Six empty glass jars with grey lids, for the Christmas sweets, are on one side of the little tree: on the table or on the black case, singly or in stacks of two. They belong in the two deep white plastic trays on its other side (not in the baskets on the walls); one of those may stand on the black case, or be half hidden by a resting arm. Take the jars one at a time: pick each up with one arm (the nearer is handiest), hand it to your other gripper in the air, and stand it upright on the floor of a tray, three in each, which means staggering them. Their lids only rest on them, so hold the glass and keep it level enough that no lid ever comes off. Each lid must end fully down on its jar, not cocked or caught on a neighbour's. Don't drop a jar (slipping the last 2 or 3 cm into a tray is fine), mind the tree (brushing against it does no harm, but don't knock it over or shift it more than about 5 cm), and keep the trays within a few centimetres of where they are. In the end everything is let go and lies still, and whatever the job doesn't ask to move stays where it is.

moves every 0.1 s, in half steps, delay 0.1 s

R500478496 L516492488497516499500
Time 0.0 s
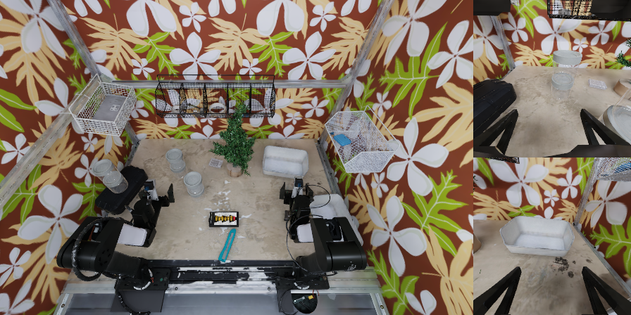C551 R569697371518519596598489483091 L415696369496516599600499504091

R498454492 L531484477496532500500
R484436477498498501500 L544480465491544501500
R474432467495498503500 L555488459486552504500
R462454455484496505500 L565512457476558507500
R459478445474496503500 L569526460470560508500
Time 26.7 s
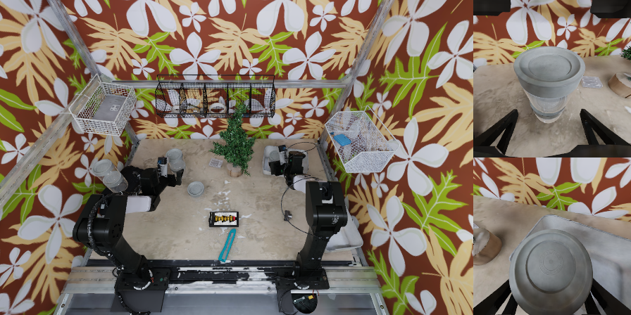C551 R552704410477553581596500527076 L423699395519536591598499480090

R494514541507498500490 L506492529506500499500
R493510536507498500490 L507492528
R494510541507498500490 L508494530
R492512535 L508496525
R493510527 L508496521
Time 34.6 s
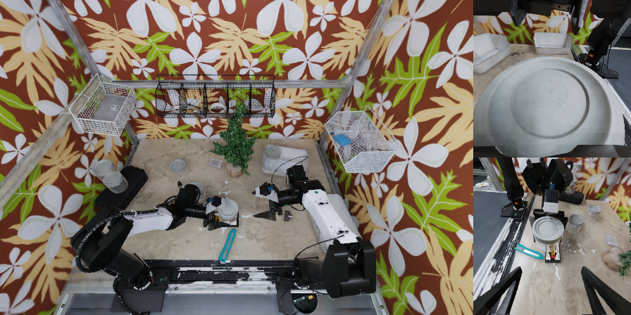C551 R518677335412547504500493600089 L494698333593537501502497400076

R492526475481504495500 L517492502
R492530475481502495500 L517494502
R492528475481502495500 L519492501
R495526475484502496500 L517490502
R500526472481504495500 L511488503
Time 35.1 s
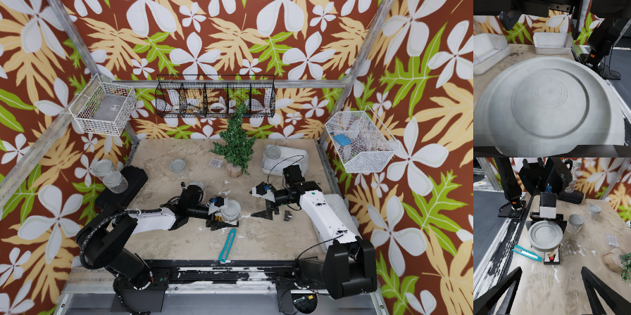C551 R515678336412547504500493600089 L496699333593537501502497400076

R504524472481504495500 L506488503
R506520471482502497500 L504488502
R507518468482502497500 L504488502
R507520468482500497500 L503490501
R507520468482500497500 L503490501
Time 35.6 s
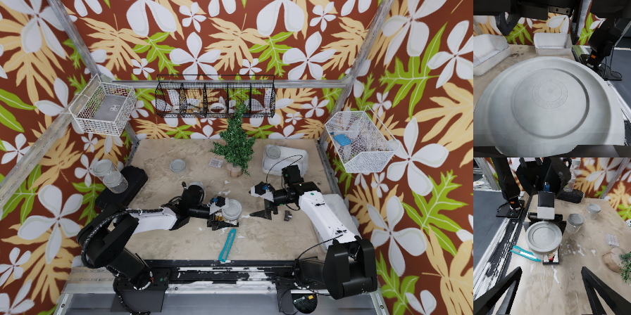C551 R515679336412548505501493600089 L497698333593537501502498400076

R507520468482500497500 L503490501
R507520468482500497500 L503490501
R506520466482500497500 L503490501
R505518469483500498500 L503490501
R505510476487500498500 L503490501
R504504479490500499500 L502492499
R503504482492500498500 L502494499
R504502484492500498500 L501494497
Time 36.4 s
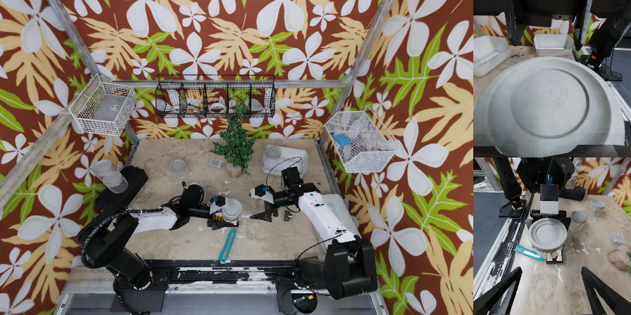C551 R515681335413548503501497600089 L497698334593536502502498400076

R504502484492500498500 L501496497
R504502484493500500500 L501496497
R503502485493500500500 L501496497
R503502485493500500500 L501496497
R503502485493500500500 L501496497
R503502485493500500500 L501496497
R503502485493500500500 L501496497
R504502486495500499500 L501496497
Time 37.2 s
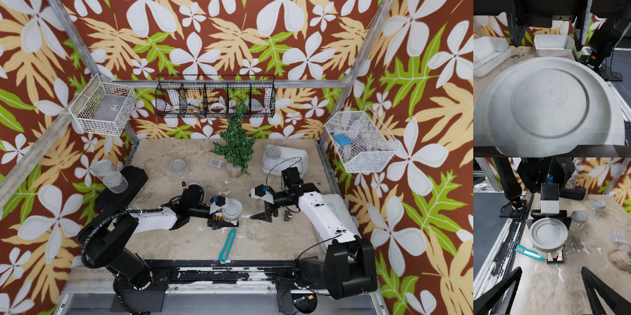C551 R515681334413549502501498600089 L497698334593536502502498400076

R503502489 L501496497
R502502492 L501496497
R501502495
R501502497
hold
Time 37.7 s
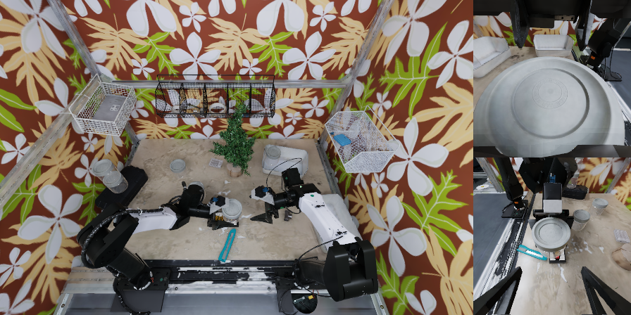C551 R516681333413549501501500600089 L498697333593536501502498400076

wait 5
R486510499
R471516498
R454524501
R446520511
R458510520505506501500
R461506525506508503500
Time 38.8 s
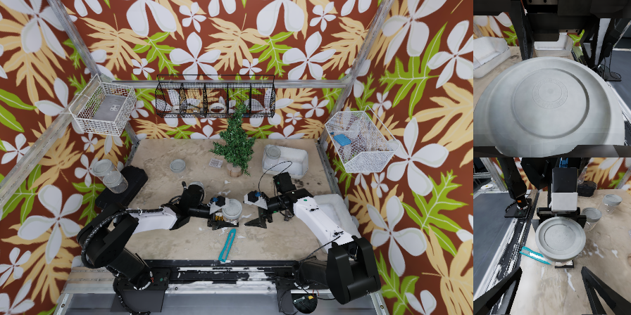C551 R509686329414550497498503600089 L498697333593536501502498400076

R465506527506508503500
R466508522505506501500
R468508521505506501500
R473508521504506502500
R476508519503506501500
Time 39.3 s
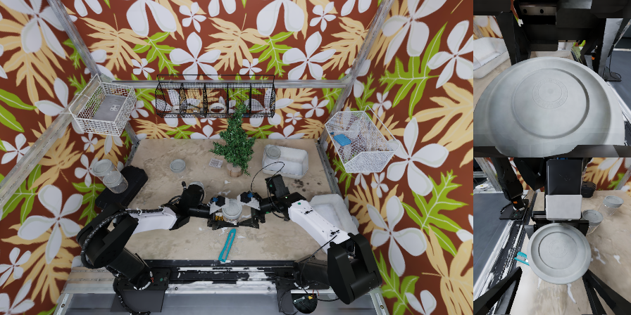C551 R503688330413550499500502600089 L498697333593536501502498400076

R479506519
R480506517
R479508515
R479508515
R483506515
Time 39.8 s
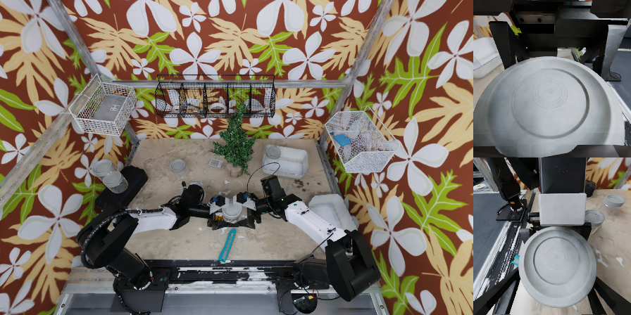C551 R500689331413550500501503600089 L498697333593536501502498400076

R489502513
R494500513
R494500513
R494498513
R495498512
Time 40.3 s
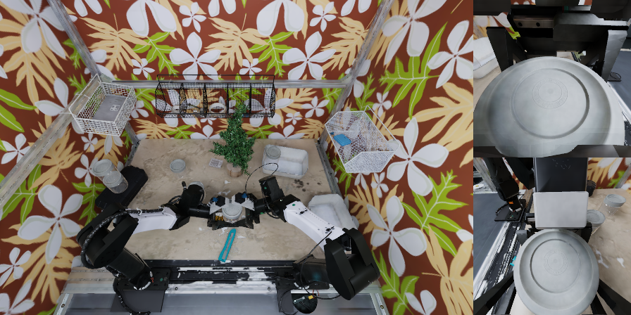C551 R499690331414550500502503600089 L498697333593536501501498400076

R495500512
R494500510
R494500510
R495500512
R494500510
R494500510
R494500510
R494500510504500502471
R495500512504500502471
R496498505502498503484 L498502504
R496498505502500503484 L498500504
R496498505502500503484 L498500504500498500516
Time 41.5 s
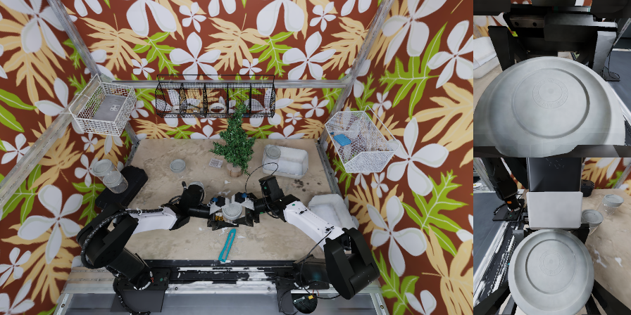C551 R499690332414550501502502600077 L498697333593536500501498400076

R496498505 L498500504500500500516
R496498505 L498500504500498500513
R495494507 L498504504
R518490508 L484508500
R541486506 L470512501
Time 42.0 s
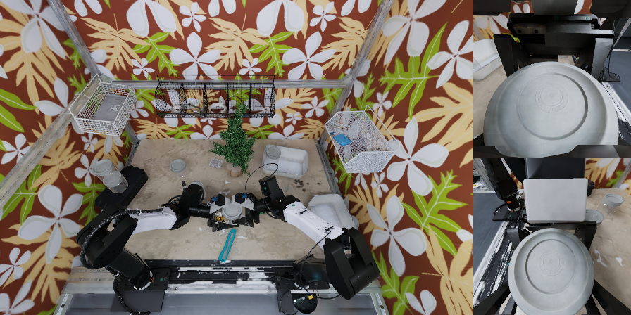C551 R499690332414550501502502600077 L498696333594535500501499400090

R553484515502514503490 L457516497
R554478522503526505490 L441526495
R544476523506536506490 L435534492496500505500
R537482532503544505490 L433538488494500506500
R536484546505552504490 L435542487494494506500
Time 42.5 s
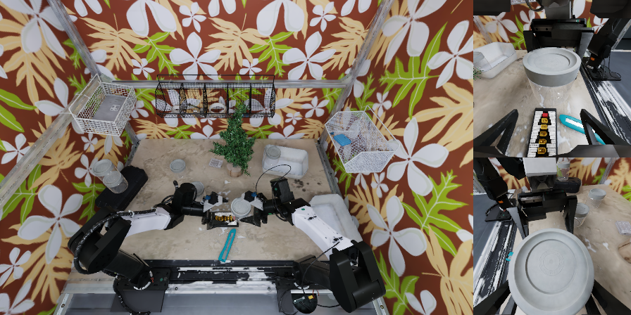C551 R508690334415551513516502599077 L491695335594533504504501400090

R537484559505558504490 L434542490492490507500
R542482568506562503490 L436542493491486505500
R544480571507564505490 L437538500493482504500
R551478575509564504490 L437538500495480503500
R555476574509564504490 L440536500495480503500
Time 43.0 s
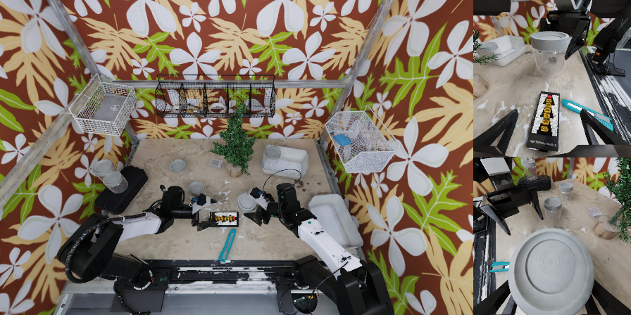C551 R514691340424552539547503588077 L479698336593534513514500401090

R560474579511566503490 L440534505497478502500
R563474579512566505490 L440532508497476502500
R569474582514566504490 L440534508494474501500
R575470584514566504490 L439532510494472501500
R580466585515566503490 L440534512494470501500
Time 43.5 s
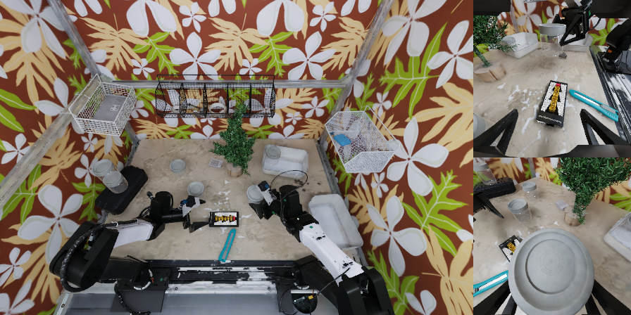C551 R523692350443553563575502566077 L468701339591533526528501404090

R583468586515566503490 L438534513494470501500
R584466585515566503490 L438534513494472501500
R584460585517566502490 L438532513494474501500
R581452583520566502490 L439530510495476503500
R579442584522566501490 L441532507494478501500
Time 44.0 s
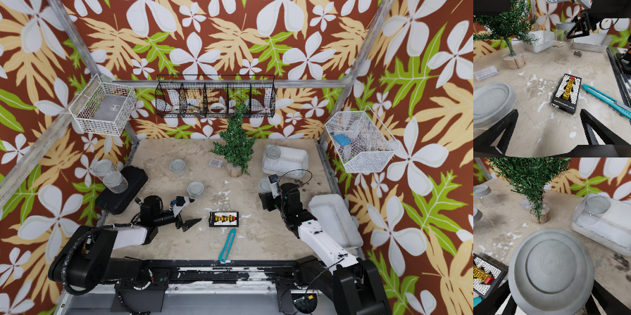C551 R536695360470555578593500536077 L457704343585532542544501410090

R576434583524566502490 L444534503494482501500
R577432580524568502490 L444534500494484501500
R576434574524568502490 L446538499494488501500
R576436571523568500490 L448540494493490500500
R573438566523568500490 L449542493493492500500
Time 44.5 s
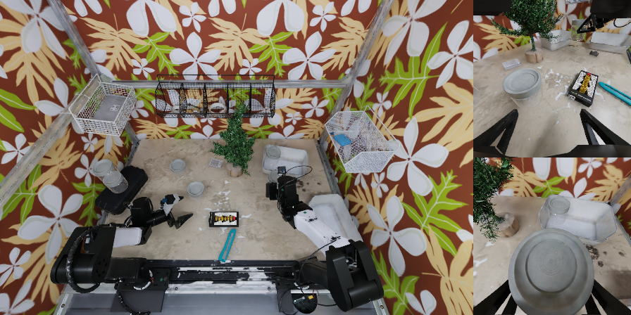C551 R548694371501555584600497501077 L445705348578531555557501418090

R571438563523568500490 L451538492493494500500
R568440557523568500490 L453536491493494500500
R568444553521568500490 L454534492493494500500
R567450547517568497490 L473538502492498498500
R568456541514568496490 L494538513492500498500
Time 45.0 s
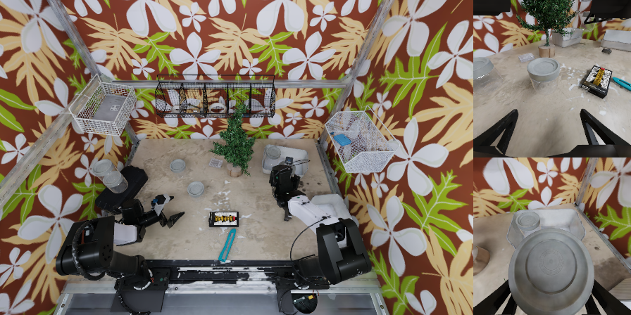C551 R558690382532551580594496465077 L434709350572531561564502423090

R560468539512556497490 L510534513492502498500
R553478536511542498490 L514524513
R546484531508532498490 L515518510
R540484530506526499490 L510522508495496499500
R535476524508520498490 L504522502493496500500
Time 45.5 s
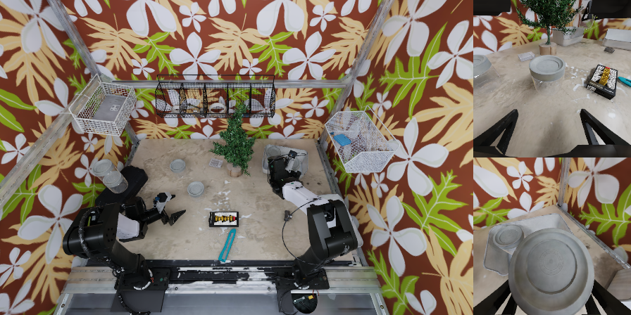C551 R564690388550550571583496444077 L436711354574531560563501422090

R531476521508516498490 L501522502491496501500
R528476521508514498490 L503522501491496501500
R529480525508512498490 L505524501490496499500
R527480526508510498490 L506528499488496500500
R525482527506510499490 L504528500488496500500
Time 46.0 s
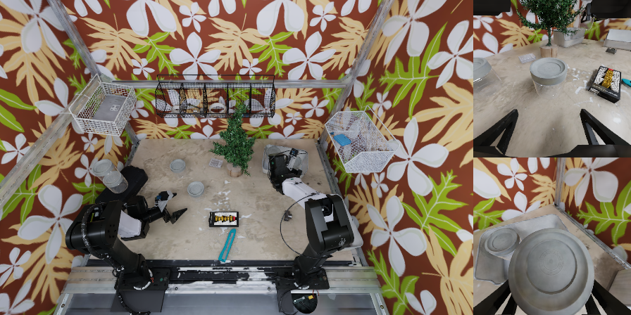C551 R567691391552552568581495441077 L437711356573530561563502423090

R522478529509508499490 L504526500491496501500
R517476525509506499490 L501526497490496499500
R514476520509506499490 L499526494488496500500
R513476518509506499490 L498524492488496500500
R513474518509506499490 L498524492489496502500
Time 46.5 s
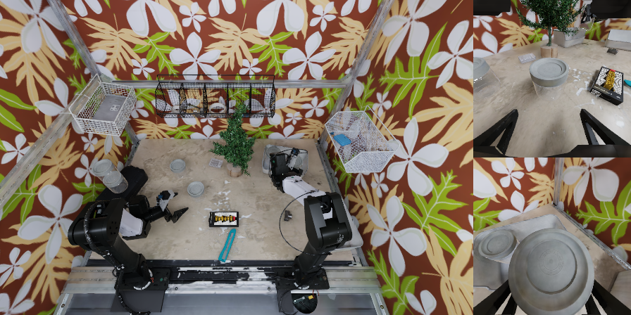C551 R568692392553552567580495440077 L438712357573530561564502423090

R513474518509506499490 L499524491488498500500
R513474518509506499490 L499524491488498500500
R514476515509506499490 L498524489488498500500
R514478515508506498490 L500526488488498500500
R514478515508506498490 L499526487488498500500
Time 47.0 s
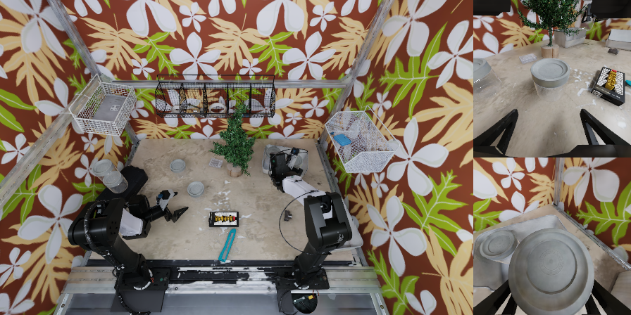C551 R568692393553552567580495440077 L437711357573530561564502423090

R514478515508506498490 L499526487488498500500
R514476515508506498490 L499526487488498500500
R514476515508506498490 L499526487488498500500
R513478514508506498490 L499526487488498500500
R513480511508506498490 L499526487488498500500
R513482511508506498490 L500522488490498499500
R512482509508506498490 L499516491493498500500
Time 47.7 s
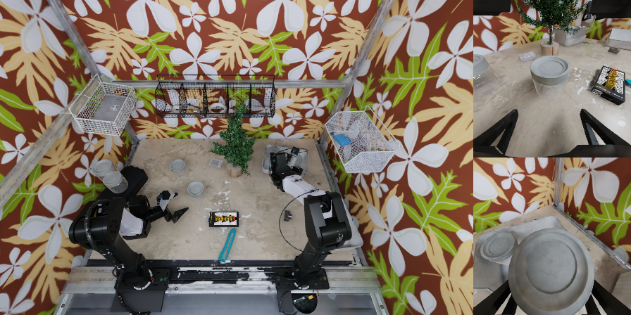C551 R568691393553552567580496440077 L437713357573531561564501423090

R512482509508506498490 L501508495
R511482510508506498490 L501502497
R512480509508506498490 L501502497
R512482509508506498490
R512482509508506498490
R511482510508506498490 L501502497
R511482510508506498490 L501502497
R512482509508506498490
R512482509508506498490
R512482509508506498490
R512482509508506498490
R512482509508506498490
R511482510506506499490
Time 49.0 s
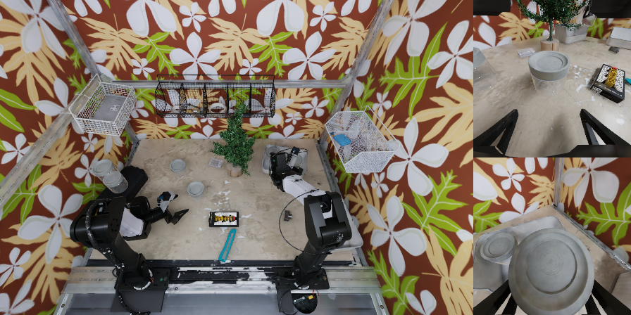C551 R568691393553552567580496440077 L437715356572533561565498424090

R510484508506504499490
R506486506
R504492502
R503494501
R503494501
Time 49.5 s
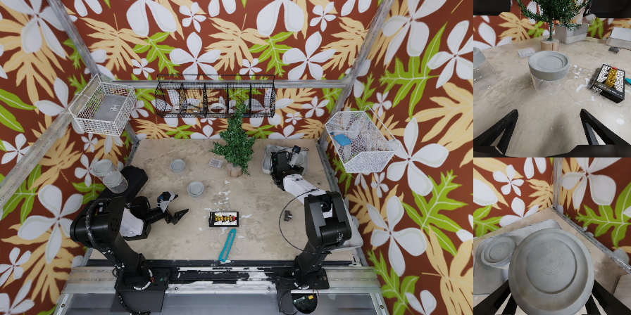C551 R569690395554550567579497439077 L437715356572533561565498424090

R510506513 L509502507
R516518523501504497490 L518506515
R523534540 L527512526
R526542548 L529510538
R525542555504502500490 L529506550505496501500
R524538558 L531502556508496502500
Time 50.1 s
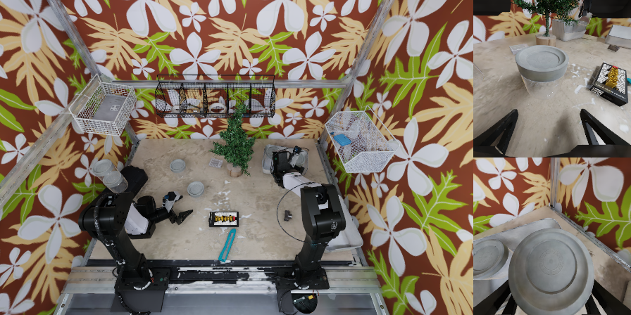C551 R574697399557551564576495436077 L443719357574535558563496422090

R520538562505500501490 L531502554507494500500
R517536562505498501490 L528502548507494500500
R508522546505496501490 L517500537507494500500
R507520540504496502490 L510496533507494500500
R506516538504496502490 L509496532507494500500
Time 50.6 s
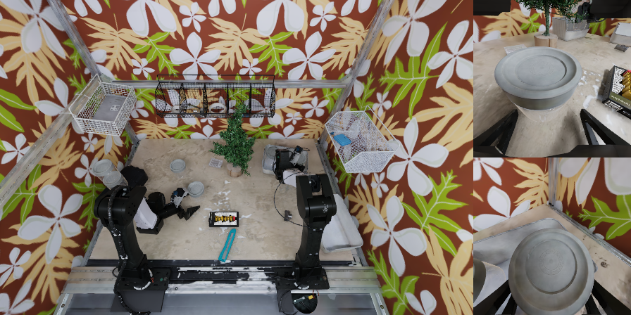C551 R579707409559550563574495433077 L449721364574535558563497422090

R506516538504496502490 L513496530504496500500
R507518531 L513498527
R503518526 L511496526
R502512527 L509498523
R501508525501494502490 L508498521
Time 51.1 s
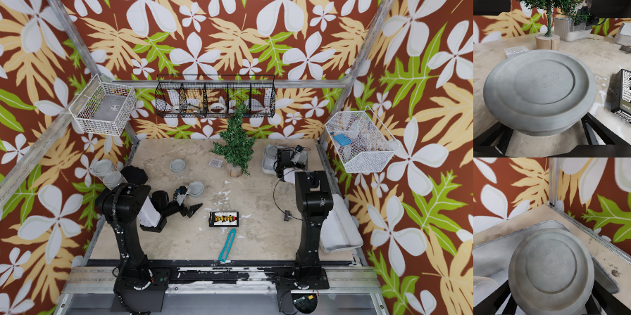C551 R582710414560550563574496433077 L452722367573534559564497423090

R501508522 L507498519
R502510520 L507498519
R502512520 L508496521
R502510515 L507496519
R500508512 L505496516
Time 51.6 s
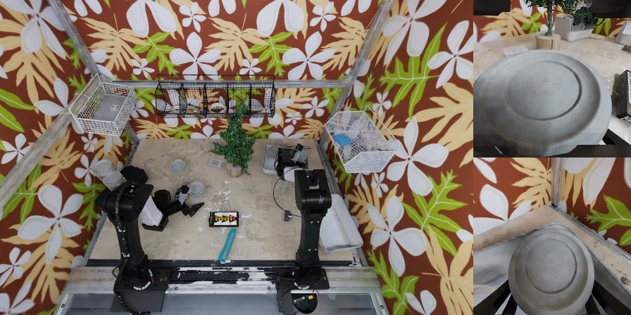C551 R583712417559549564575497433077 L453723368573534559564497423090

R500504507 L501496513
R500504507 L500496512
R499504505 L500494512
R499504505 L500496512
R499504505 L500496512
R499504505 L500496512
R499504505 L500496512
R499502505 L500494512
R498502504 L500496512
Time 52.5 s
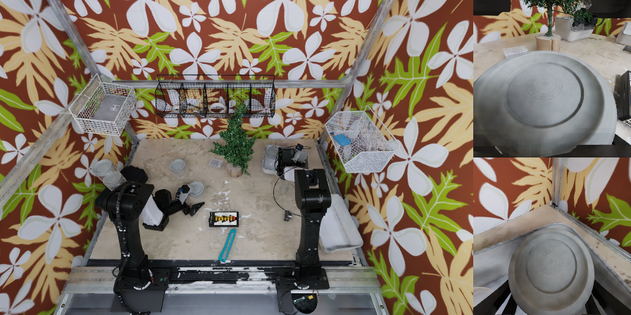C551 R583712418558550564575497434077 L454723369573534560564497423090

L501496509
L500498507
L500496507
L501496506
L501496506
L501496506
L500496507
L500496507
L500496504
L500498504
L500498504
L500498504
L500498504
R500498500502500499514 L500496504503500501470
